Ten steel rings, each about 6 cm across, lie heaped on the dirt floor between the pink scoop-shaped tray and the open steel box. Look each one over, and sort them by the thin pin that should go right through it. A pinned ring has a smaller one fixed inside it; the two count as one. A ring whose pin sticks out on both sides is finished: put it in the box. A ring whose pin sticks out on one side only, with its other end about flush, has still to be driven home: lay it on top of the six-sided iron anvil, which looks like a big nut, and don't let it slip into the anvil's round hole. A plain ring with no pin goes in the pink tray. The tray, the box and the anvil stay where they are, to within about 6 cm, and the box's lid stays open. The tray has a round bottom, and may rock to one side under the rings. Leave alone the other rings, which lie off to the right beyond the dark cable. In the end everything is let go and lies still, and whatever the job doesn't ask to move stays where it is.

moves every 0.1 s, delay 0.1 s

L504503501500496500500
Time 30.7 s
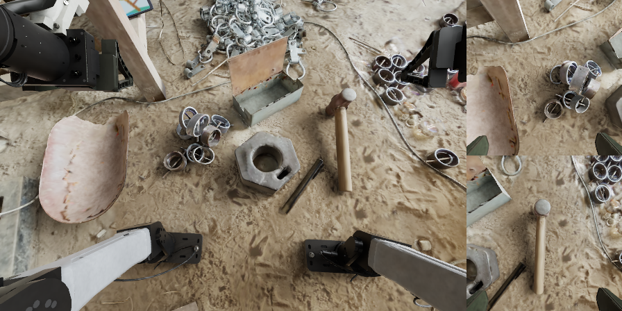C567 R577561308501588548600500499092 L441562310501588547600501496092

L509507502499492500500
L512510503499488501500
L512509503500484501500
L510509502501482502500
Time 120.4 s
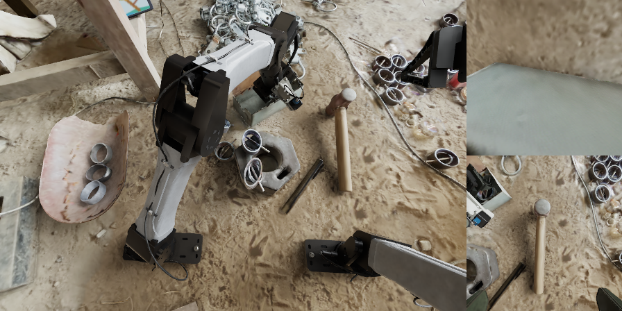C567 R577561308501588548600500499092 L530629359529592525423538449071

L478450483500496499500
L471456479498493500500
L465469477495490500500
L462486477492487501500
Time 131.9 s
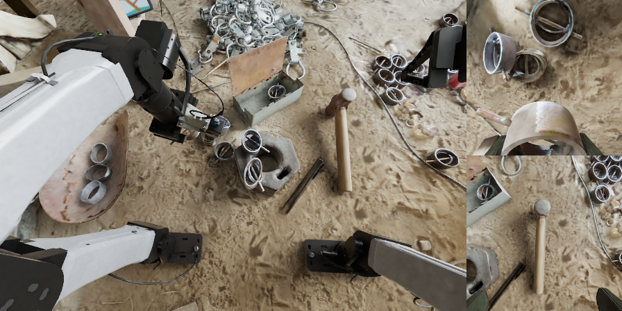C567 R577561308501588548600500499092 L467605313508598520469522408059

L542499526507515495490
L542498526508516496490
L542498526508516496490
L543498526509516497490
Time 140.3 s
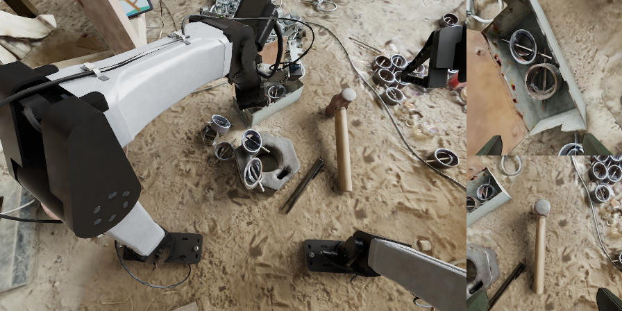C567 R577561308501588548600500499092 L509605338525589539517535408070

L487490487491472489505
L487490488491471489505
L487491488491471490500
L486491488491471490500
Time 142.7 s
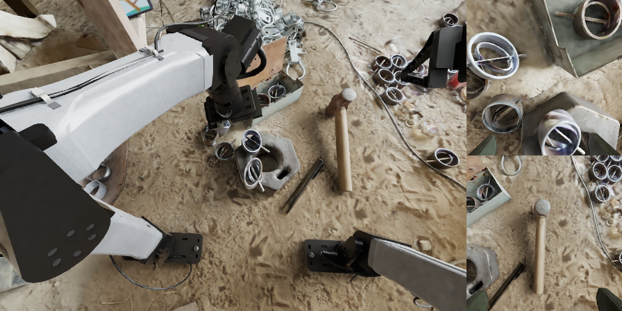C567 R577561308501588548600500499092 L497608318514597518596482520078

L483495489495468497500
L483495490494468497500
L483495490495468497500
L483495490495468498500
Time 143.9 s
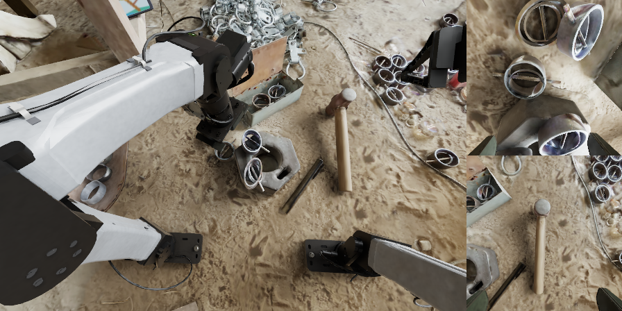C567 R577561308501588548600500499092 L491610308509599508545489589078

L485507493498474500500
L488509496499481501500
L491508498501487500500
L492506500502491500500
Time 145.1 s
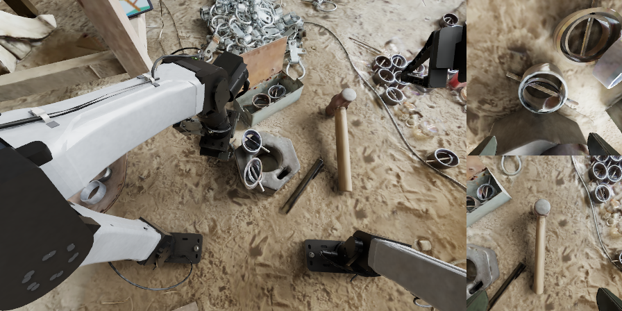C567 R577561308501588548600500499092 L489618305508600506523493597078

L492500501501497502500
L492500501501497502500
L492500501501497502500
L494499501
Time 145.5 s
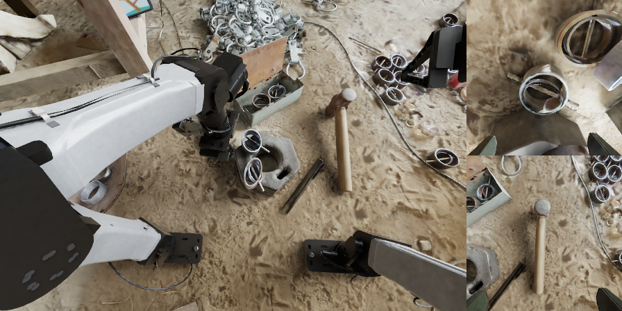C567 R577561308501588548600500499092 L488618305507600505521493598078

L496498501
L497498501
L498498500
L499498500
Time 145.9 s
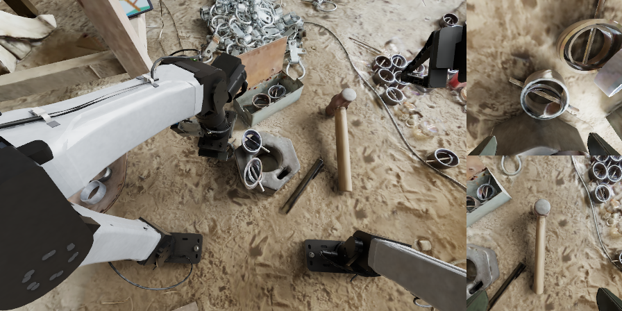C567 R577561308501588548600500499092 L487619305506600506520493598078

L500498500
hold
hold
hold
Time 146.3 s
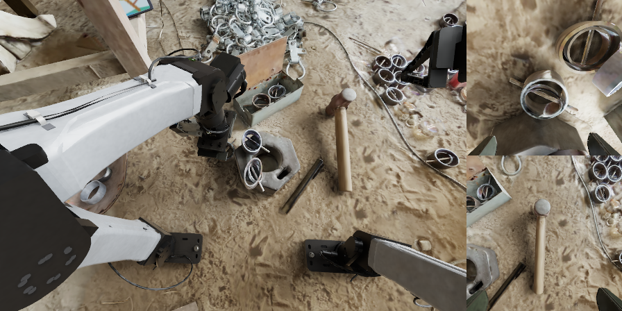C567 R577561308501588548600500499092 L487618306505600507520492598078

L501511501499497499500
L502522502498493499500
L503532502497493499500
L503539500496494500500
L502539498495496501500
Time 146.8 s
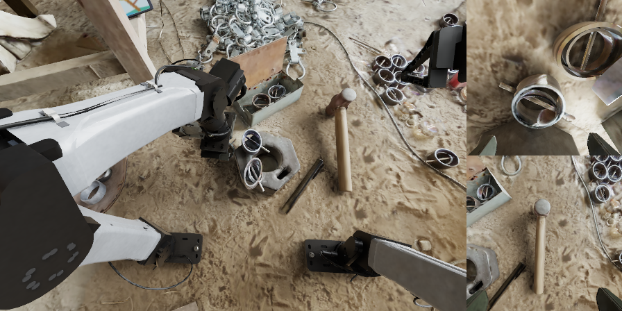C567 R577561308501588548600500499092 L487623307507599509515490598078

L501535497495498501500
L501523497496499501500
L501514496496499501500
L501508497497500500500
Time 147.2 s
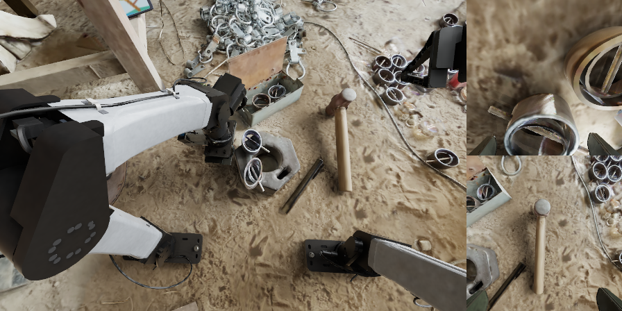C567 R577561308501588548600500499092 L487632307506600508512492599078

L502507498
L502507498
L502507498
L502506498498500500460
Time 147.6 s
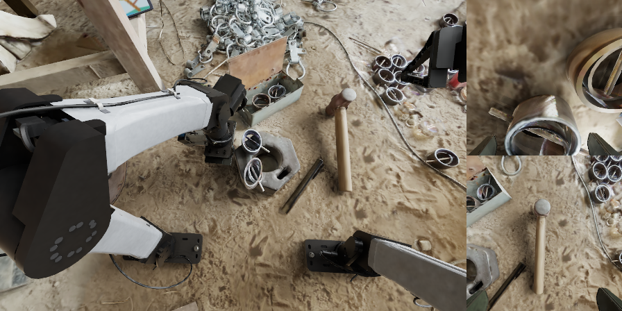C567 R577561308501588548600500499092 L487632307506600507512492599078

L502504499498500499460
L502502499499500499460
L502502499499500499460
L501502499499500500460
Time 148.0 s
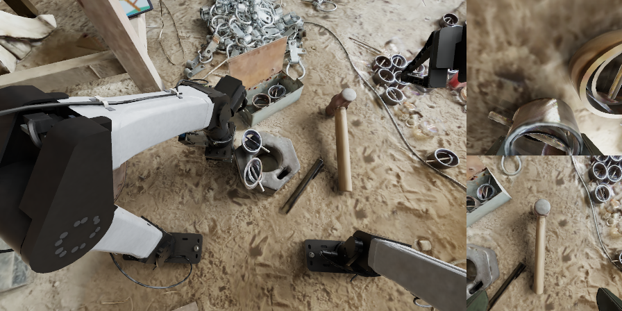C567 R577561308501588548600500499092 L487633307505600506512493599059

L501495499
L501488499
L501474500
L502461502
L506449509504500497490
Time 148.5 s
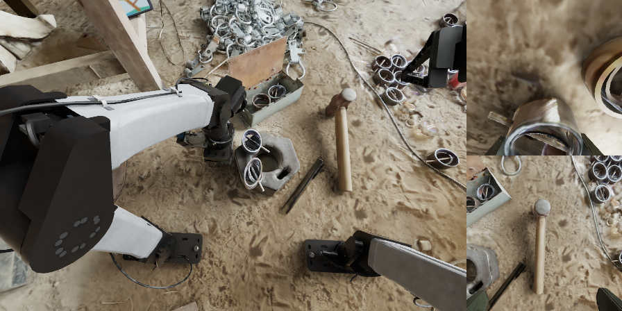C567 R577561308501588548600500499092 L486631304503600499512500599059

L507442513507500496490
L507440513508500496490
L505442511508500496490
L504456509508500496490
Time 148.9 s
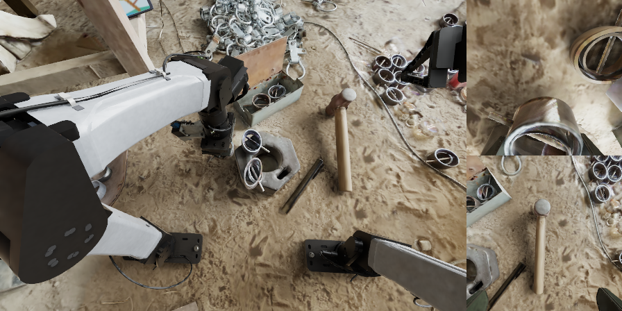C567 R577561308501588548600500499092 L487618305503600499512501599059

L503469508508500496490
L502478506506500497490
L502480505505500498490
L502480505505500498490
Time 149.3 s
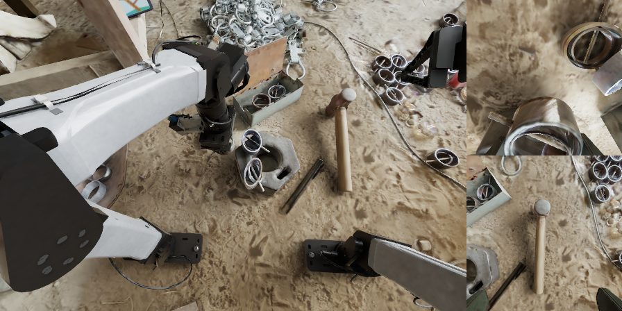C567 R577561308501588548600500499092 L487615306504600501512499599059

L502480506506500498490
L501484505505500498490
L500489503504500499490
L499495501
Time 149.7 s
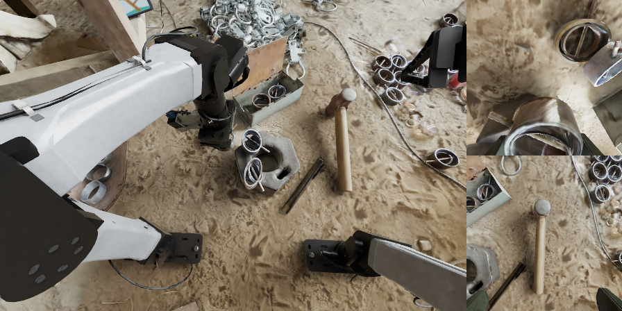C567 R577561308501588548600500499092 L488610307507600505512494599059

hold
hold
hold
L499489501501502501490
L499478501501503500490
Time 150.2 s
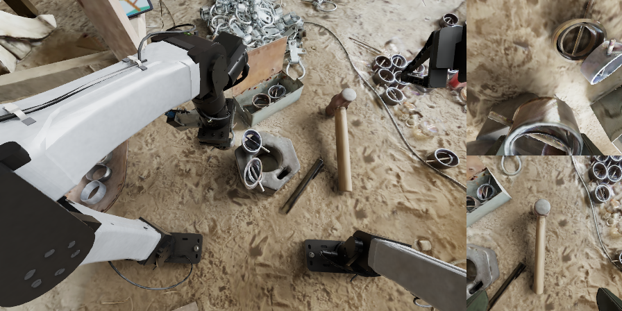C567 R577561308501588548600500499092 L488610306506600504512495599059

L503476506503511499490
L507481510504519499490
L508491511503525500490
L509499510503528501490
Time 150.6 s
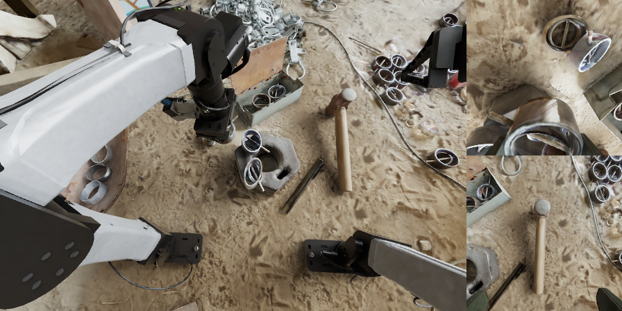C567 R577561308501588548600500499092 L489601309508599509523490597059

L509506510502530502490
L510510510501531503490
L511509512501531502490
L512508513502531502490
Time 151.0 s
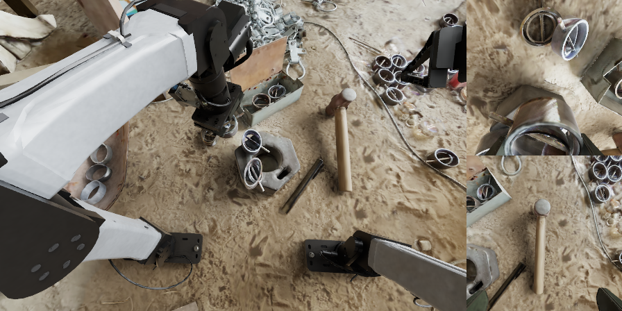C567 R577561308501588548600500499092 L490601312508599509548488587059

L513507513503532501490
L514508513503532501490
L514508513503532501490
L515508514503532501490
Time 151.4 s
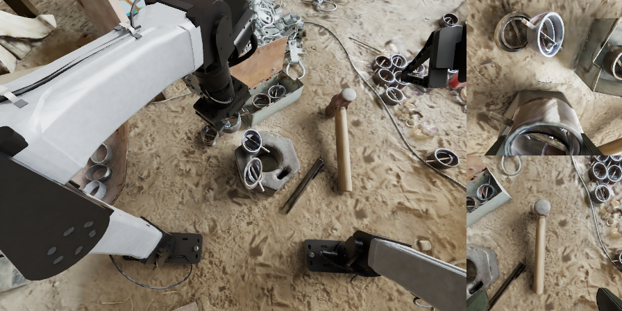C567 R577561308501588548600500499092 L492600315509599511570486569059

L515508514503532501490
L516508513503532501490
L516508512503532501490
L517508513503532501490
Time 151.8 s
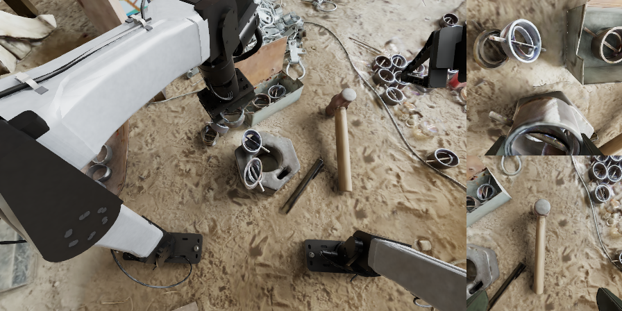C567 R577561308501588548600500499092 L495600319510599512587485547059

L517508513504532500490
L518508512504532501490
L517508511503532501490
L518508512504532501490
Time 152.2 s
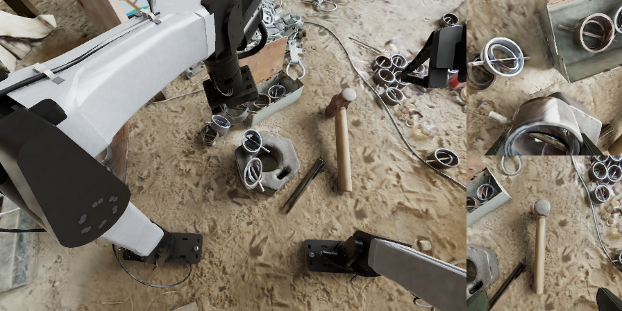C567 R577561308501588548600500499092 L497600323512598515597485520059

L518509512504533501490
L518509512504533501490
L519509512504533502490
L519509512504533502490
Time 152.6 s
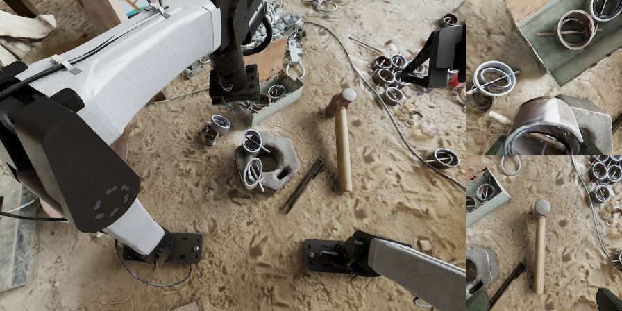C567 R577561308501588548600500499092 L500600327513598516599488492059

L519509511505532502490
L519509511505532501490
L520509511505532501490
L520509512505533502490
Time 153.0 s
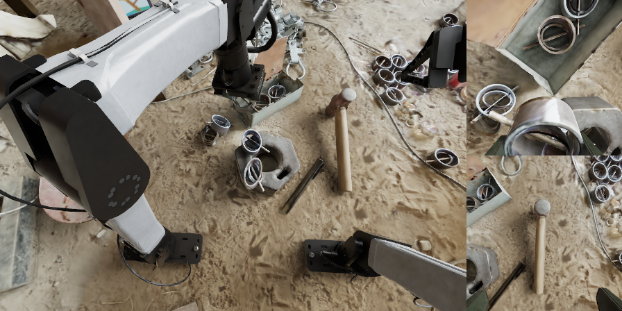C567 R577561308501588548600500499092 L502600330515597518594492468059

L520509511505533502490
L520509511505533502490
L521509511505533502490
L521509511505533502490
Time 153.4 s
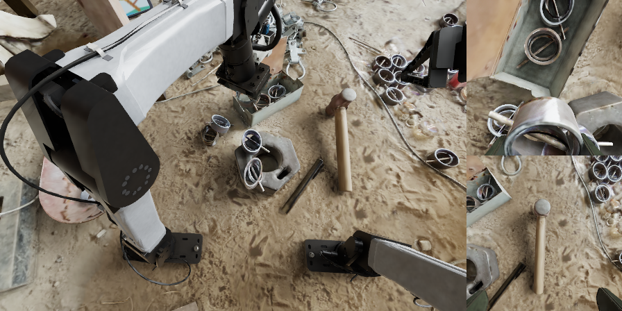C567 R577561308501588548600500499092 L504600334516597519582498443059

L521510510505533502490
L520510509505532502490
L521510510506532502490
L521510510506532502490
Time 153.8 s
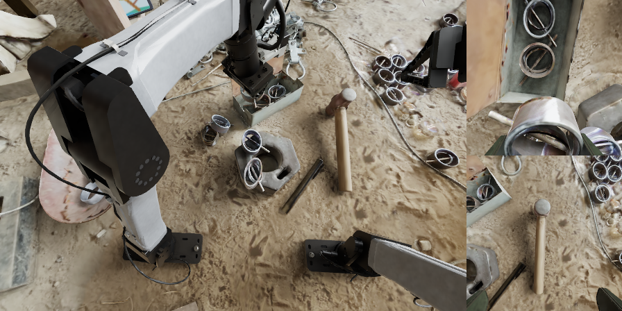C567 R577561308501588548600500499092 L507600338518596521560506421059

L522510510506533502490
L521511510506533502490
L522510510506533502490
L522510510506532503490
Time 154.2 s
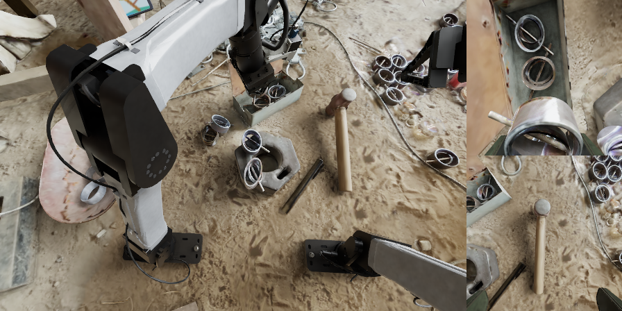C567 R577561308501588548600500499092 L510600341519595523539513409058

L522510510506532503490
L521511509506532503490
L520512508506532504490
L520512508506532504490
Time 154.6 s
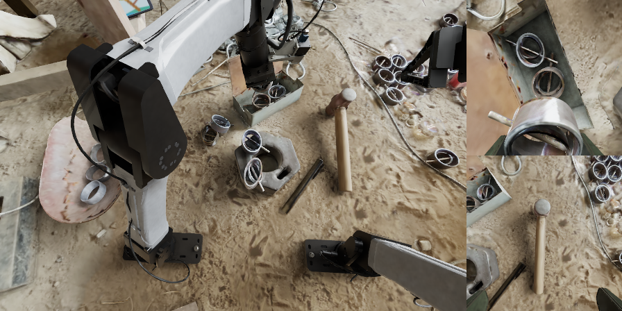C567 R577561308501588548600500499092 L513599346521594525513523403058

L521512508506532504490
L521512507506532504490
L520513506505532504490
L520513506505532504490
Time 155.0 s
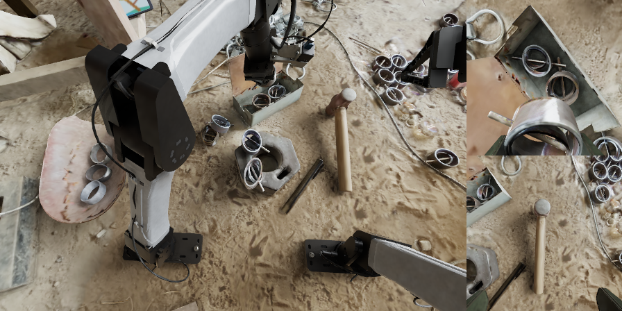C567 R577561308501588548600500499092 L516599350523593527486531406058

L521515506506532504490
L521516506506532505490
L522520507506532505490
L523523508506532505490
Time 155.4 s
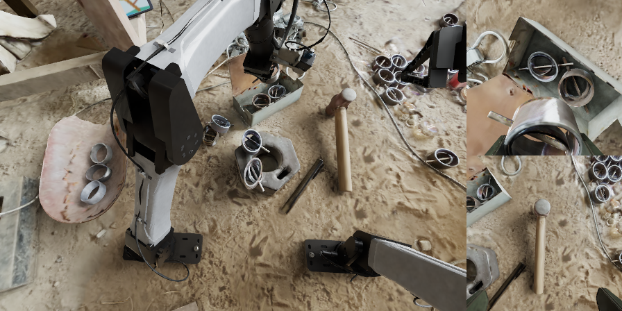C567 R577561308501588548600500499092 L519599353525592529459537416058

L524536509506531505490
L526545510506531504490
L524551507503524503490
L518556499498518503490
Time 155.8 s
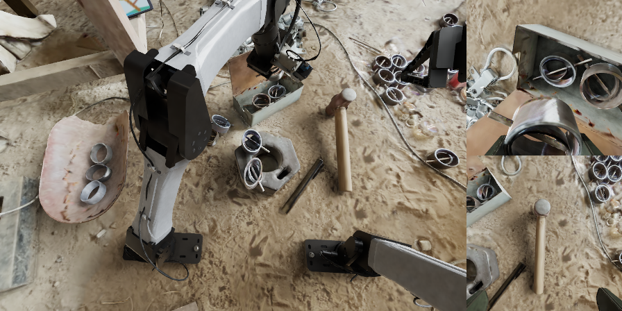C567 R577561308501588548600500499092 L524605360528590533436543436058

L515555495496513503490
L513547493495510502490
L512541492495508501490
L512538493495506500490
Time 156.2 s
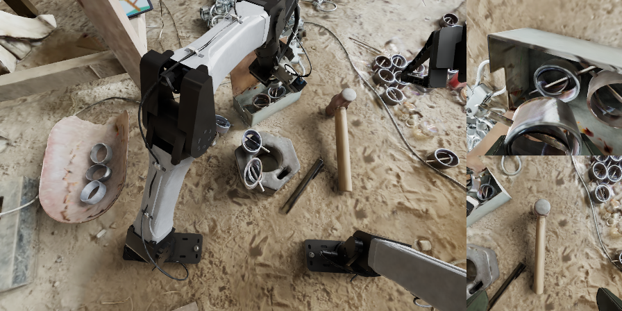C567 R577561308501588548600500499092 L526614361528591531431542441058

L511537492495505500490
L510538491494505500490
L510537491494505500490
L510536491494505500490
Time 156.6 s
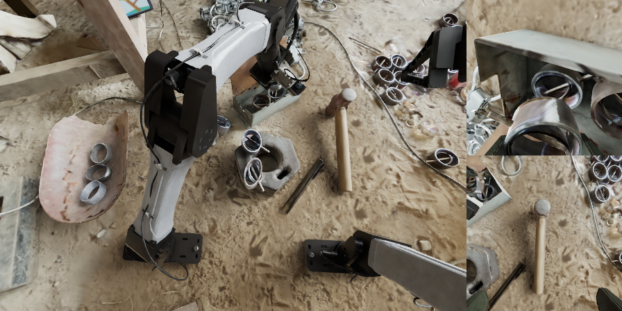C567 R577561308501588548600500499092 L526617362528591532431542442058

L510535491494504500490
L510535491494504500490
L509532490495504500490
L508530490494504500490
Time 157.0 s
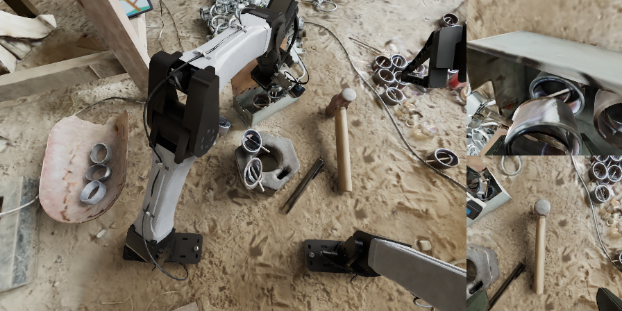C567 R577561308501588548600500499092 L527620362528591532430542442058

L507528490494504500490
L508525490495504500490
L508524490495504500490
L508525490495504500490
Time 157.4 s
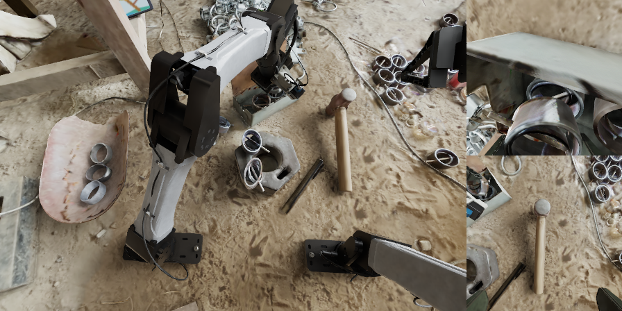C567 R577561308501588548600500499092 L527621362528591531430542442058

L507522491495504500490
L505519492495503500490
L505518493496503500490
L505518493496502500514
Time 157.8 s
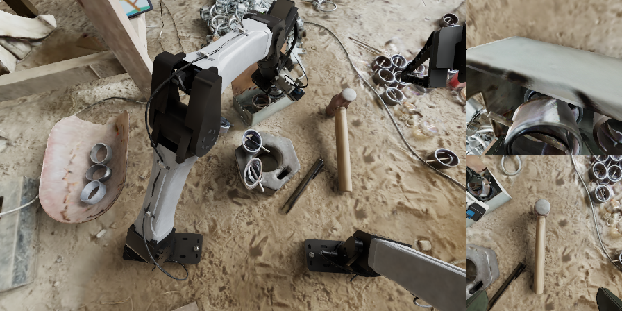C567 R577561308501588548600500499092 L528622362529591531429542443059

L504518493495502500512
L504518493495502500510
L500510495
L496506497
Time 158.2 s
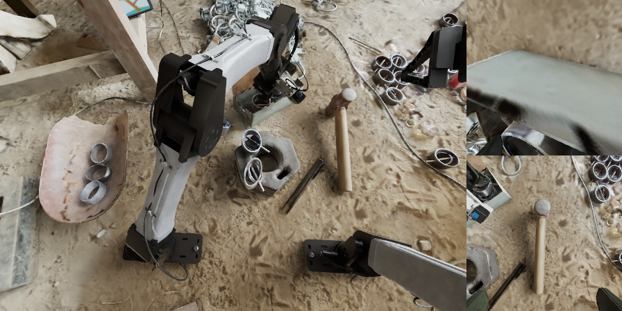C567 R577561308501588548600500499092 L530625361531591528429541443069

L496506497
L494494496
L493482495500500501500
L490460493501499500500
L486439492503499499500
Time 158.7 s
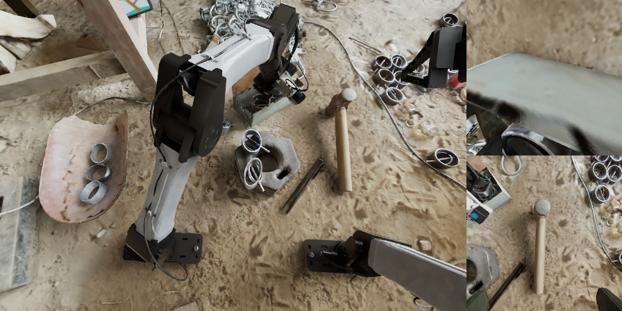C567 R577561308501588548600500499092 L529625359531592525428540443069

L481423492503493496500
L489425504508493493500
L488413504509489490500
L491427507509490491500
